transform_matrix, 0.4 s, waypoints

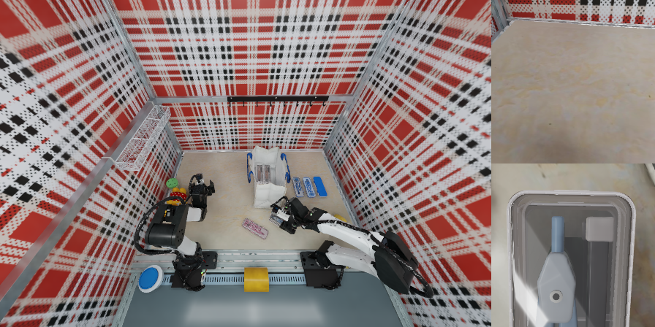R 165 -136 53, 21 34 -92, 85 -53 0, 49. L 388 321 108, 93 19 -32, 19 -98 -3, 91. Camera -122 58 895, 64 0 -77, 0 -100 -1
right matrix: 0.486 0.848 0.212 0.165 0.776 -0.530 0.341 -0.136 0.402 -0.001 -0.916 0.053; gripper: 0.049
left matrix: 0.321 0.193 0.927 0.388 0.030 -0.981 0.194 0.321 0.946 -0.034 -0.321 0.108; gripper: 0.091

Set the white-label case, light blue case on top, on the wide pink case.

right matrix: 0.488 0.852 0.190 0.152 0.788 -0.524 0.323 -0.042 0.375 -0.008 -0.927 0.060; gripper: 0.038
left matrix: 0.320 0.194 0.927 0.388 0.031 -0.980 0.194 0.321 0.947 -0.033 -0.320 0.108
